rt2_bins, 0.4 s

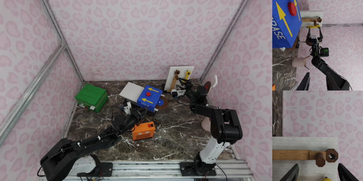R 511 -251 220, 89 45 -2, 2 1 100, 68. L 267 4 246, 64 -76 0, -1 -1 100, 29. Camera -111 64 887, 64 -1 -77, -1 -100 0

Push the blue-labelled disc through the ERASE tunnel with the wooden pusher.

0 137 128 129 128 128 128 66 128 128 128 128 128 128 172
